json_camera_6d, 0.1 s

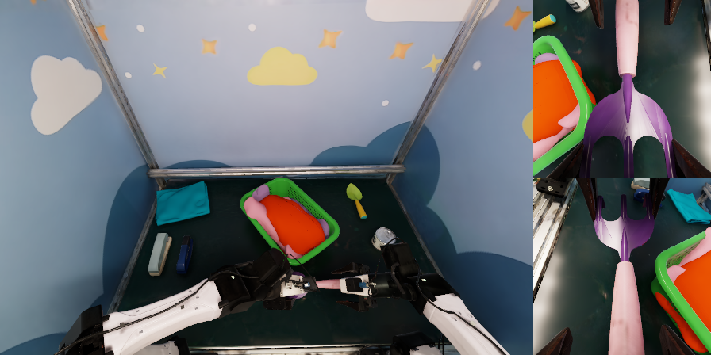R 209 317 663, -81 28 51, -2 -89 46, 71. L 67 307 653, 58 32 74, 3 91 -42, 69. Camera 849, -1 -70 -71
{"right": {"position": [0.209, 0.317, 0.663], "rotation": [-0.583, -0.363, -0.727, -0.021, -0.887, 0.460], "gripper": 0.071}, "left": {"position": [0.067, 0.307, 0.653], "rotation": [0.811, -0.269, -0.520, 0.031, 0.907, -0.420], "gripper": 0.069}}

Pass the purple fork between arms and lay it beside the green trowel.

{"right": {"position": [0.204, 0.312, 0.674], "rotation": [-0.605, -0.346, -0.717, 0.008, -0.903, 0.429], "gripper": 0.070}, "left": {"position": [0.067, 0.307, 0.653], "rotation": [0.811, -0.269, -0.520, 0.031, 0.907, -0.420], "gripper": 0.028}}
